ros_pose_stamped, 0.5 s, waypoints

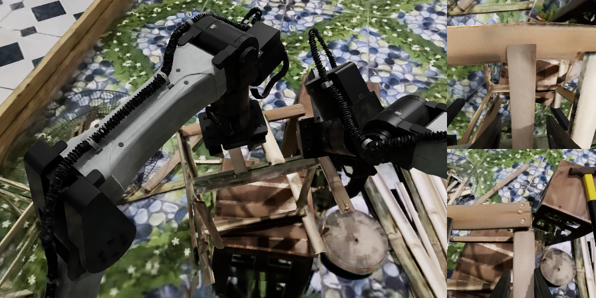R 347 -128 458, 64 8 -76, 14 -99 1, 24. L 315 20 468, 12 -9 -99, 16 -98 11, 48. Camera -48 61 961, 59 -3 -80, -6 -100 0
right_pose: {position: {x: 0.3473, y: -0.1276, z: 0.4576}, orientation: {x: -0.937, y: -0.068, z: -0.342, w: 0.020}}
right_gripper: {position: 0.0240}
left_pose: {position: {x: 0.3151, y: 0.0202, z: 0.4681}, orientation: {x: 0.994, y: 0.084, z: 0.056, w: 0.051}}
left_gripper: {position: 0.0479}

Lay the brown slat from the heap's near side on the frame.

right_pose: {position: {x: 0.3475, y: -0.1274, z: 0.4575}, orientation: {x: -0.935, y: -0.069, z: -0.346, w: 0.019}}
right_gripper: {position: 0.0204}
left_pose: {position: {x: 0.3210, y: 0.1123, z: 0.5300}, orientation: {x: 0.989, y: 0.052, z: 0.115, w: 0.073}}
left_gripper: {position: 0.0484}
